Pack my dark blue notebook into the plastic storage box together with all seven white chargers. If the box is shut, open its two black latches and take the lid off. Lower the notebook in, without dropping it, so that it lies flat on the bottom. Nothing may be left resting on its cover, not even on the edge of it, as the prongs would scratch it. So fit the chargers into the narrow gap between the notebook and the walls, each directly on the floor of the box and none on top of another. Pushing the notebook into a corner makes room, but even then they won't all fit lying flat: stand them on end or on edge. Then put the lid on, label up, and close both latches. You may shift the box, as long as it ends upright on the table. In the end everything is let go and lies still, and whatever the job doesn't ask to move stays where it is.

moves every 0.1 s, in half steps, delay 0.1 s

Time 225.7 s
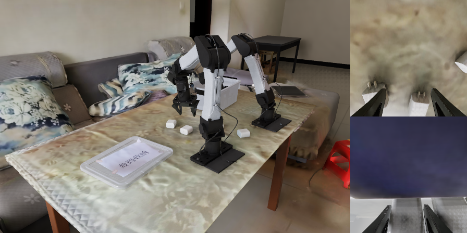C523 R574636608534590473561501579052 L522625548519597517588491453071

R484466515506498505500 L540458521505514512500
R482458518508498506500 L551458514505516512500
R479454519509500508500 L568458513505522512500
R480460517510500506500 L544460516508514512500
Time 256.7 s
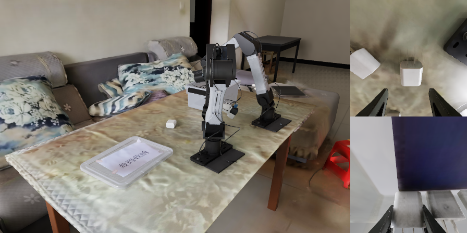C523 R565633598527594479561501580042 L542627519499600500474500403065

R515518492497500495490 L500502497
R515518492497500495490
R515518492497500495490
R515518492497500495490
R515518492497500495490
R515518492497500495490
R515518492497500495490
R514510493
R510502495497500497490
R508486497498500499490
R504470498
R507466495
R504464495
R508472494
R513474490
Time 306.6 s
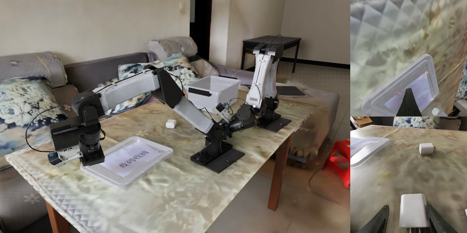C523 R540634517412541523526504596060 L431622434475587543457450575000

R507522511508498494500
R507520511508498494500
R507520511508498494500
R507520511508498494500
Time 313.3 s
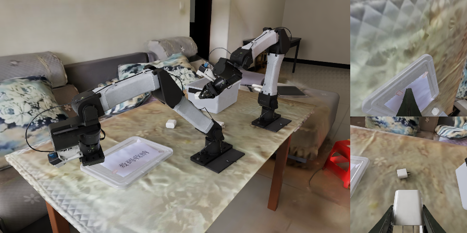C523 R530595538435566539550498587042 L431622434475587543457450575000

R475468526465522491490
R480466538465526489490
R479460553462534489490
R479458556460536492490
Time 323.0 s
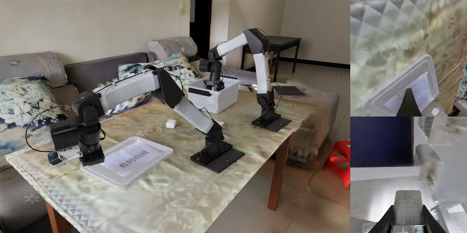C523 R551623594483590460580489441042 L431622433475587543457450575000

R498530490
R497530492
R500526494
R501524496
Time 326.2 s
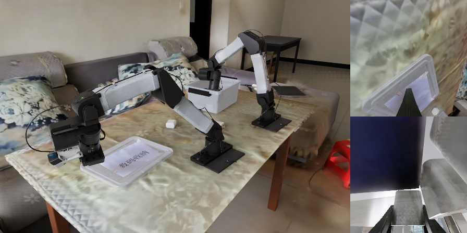C523 R551634593483590460579488440045 L431622433475587543457450575000

R503504503500498500506
R502498504
R503498505
R503498505
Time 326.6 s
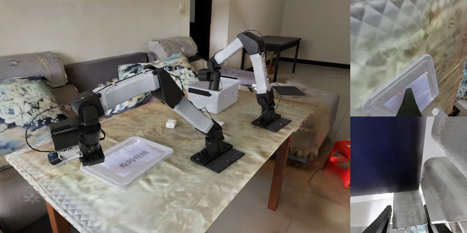C523 R551634593483589458579487440052 L431622433475587543457450575000

R503498505
R503498505
R499488510506498502500
R497480513507498504500
R494464516507498504500
R490448521510496506500
R489432525512498508500
R489422528513498509500
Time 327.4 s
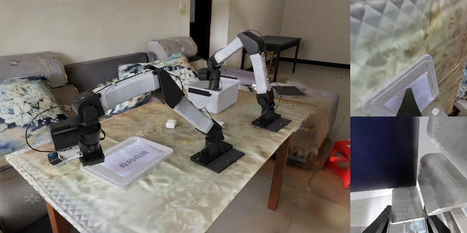C523 R551631592485589457579485441052 L431622433475587543457450575000

R497402534513498509500
R499384541515498510500
R502374547518498513500
R504374545518498513500
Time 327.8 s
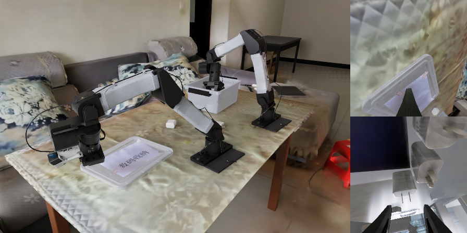C523 R552619595486588455579482441052 L431622433475587543457450575000

R506372539520496514500
R509372536521496513500
R506372518531490516500
R502376504540486521500
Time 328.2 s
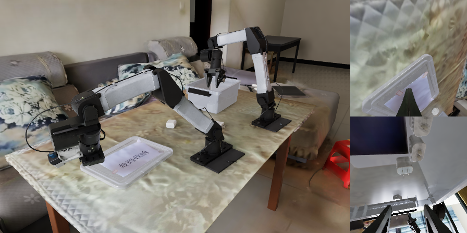C523 R553602599483589457579486441052 L431622433475587543457450575000

R503392481548478517500
R498406462551472512500
R503432447548468502500
R509452450546468495500
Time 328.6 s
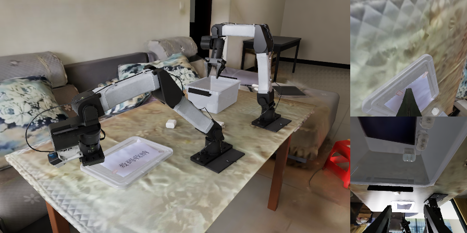C523 R551590592482594472588502453052 L431622433475587543457450575000

R515468452546470489500
R519478456547472488500
R522482459547474488521
R527488462547474488521
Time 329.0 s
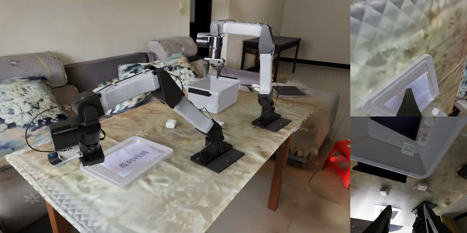C523 R550589580493599486596503474062 L431622433475587543457450575000

R527492468546474489511
R526492472547474491500
R525492477549474492500
R523490480549474495500
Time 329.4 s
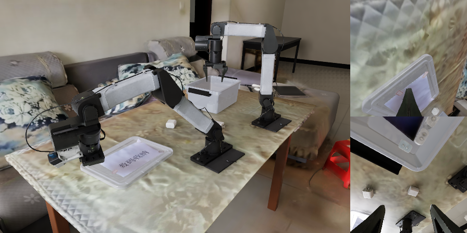C523 R552591571503600503600498494072 L431622433475587543457450575000

R521490484549474498500
R522490487548474499500
R517484501537484503500
R513482506535486506500
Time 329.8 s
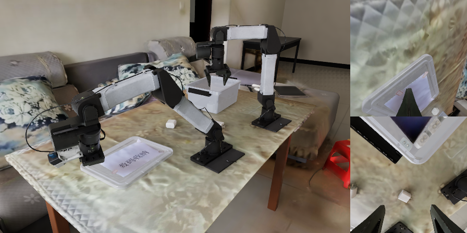C523 R554594564506597522599491511072 L431622433475587543457450575000

R513482506535486506500
R514484499535482506500
R509480508528488508500
R508478512523492509500
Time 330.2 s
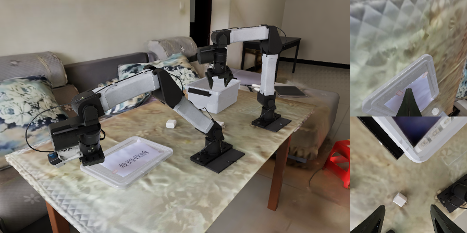C523 R555595561506594533597487520072 L431622433475587543457450575000

R508480509523492509500
R507482504523488509500
R507482504523486509500
R506482505523488509500
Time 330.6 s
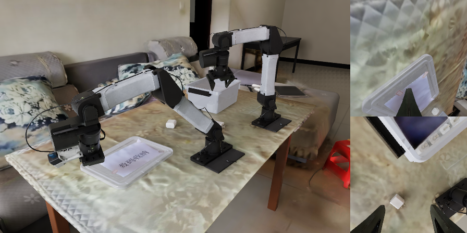C523 R556596559504592540595485526072 L431622433475587543457450575000

R502478510519492511500
R501476514515498513500
R501476517512500513500
R501478514511500512500
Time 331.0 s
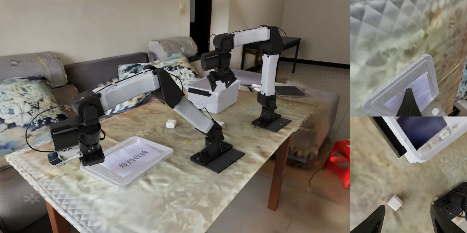C523 R556596559503590544595483528072 L431622433475587543457450575000

R501478514509500511500
R501478514508500512500
R501478514508500512500
R501478514508500512500
R500476513508500512500
R500476513508500512500
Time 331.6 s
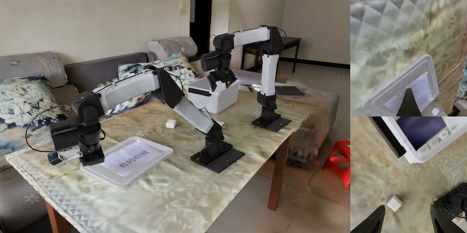C523 R556596559502589545594483528072 L431622433475587543457450575000

R499478510507500511500
R501480508505500510500
R501482508505500510500
R501482508505500510500
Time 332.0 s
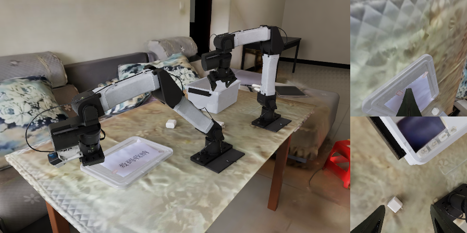C523 R556596559501589546595484528072 L431622433475587543457450575000

R501482508505500510500
R501482508505500510500
R502482507505500510500
R502482507503500508500
R500486506503502508500
R500490506503502505500
R500490506
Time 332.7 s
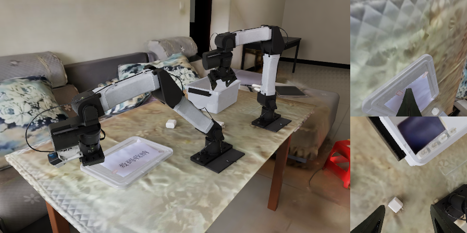C523 R556595560500589546595486528072 L431622433475587543457450575000

R500490506
R500490506
R500490506
R500490506
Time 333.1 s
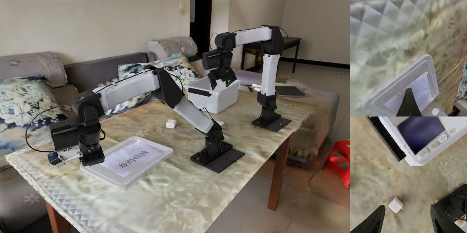C523 R556595560499588547595486528072 L431622433475587543457450575000

R500492503
R502496501
R500496500
hold
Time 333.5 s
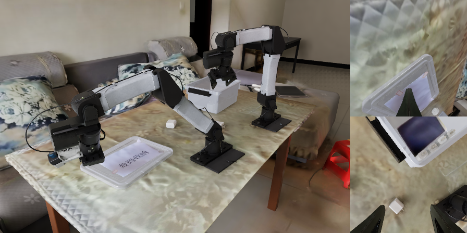C523 R556594560498588547595487527072 L431622433475587543457450575000

R503502487510488503500
R505506475519476506500
R506512468525466511500
R502514470528466516500
R503512471529466522500
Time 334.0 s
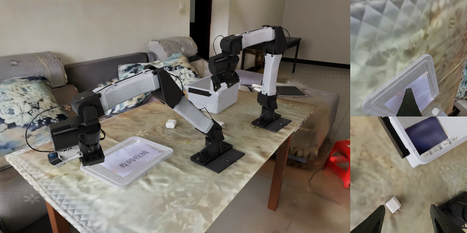C523 R558596555487582555590486542072 L431622433475587543457450575000

R501512472527466523500
R501512472525466526500
R501512472523466528500
R505516470522466529500
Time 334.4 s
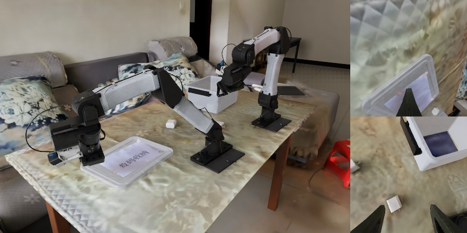C523 R560600548465572559580490559072 L431622433475587543457450575000

R505518470521466531500
R506524468520466532500
R506526468518466531500
R508540470517466530500
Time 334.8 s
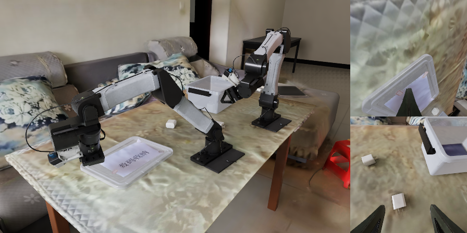C523 R562606542442560555567495574072 L431622433475587543457450575000

R509552471517466530500
R507538482513476522500
R505542488514484517500
R502552488511488515500
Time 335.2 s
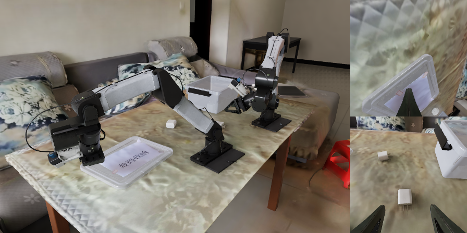C523 R564613537427549547554501584072 L431622433475587543457450575000

R504556493512488510500
R500548500509492508500
R495540503507496504500
R495532506510496501500
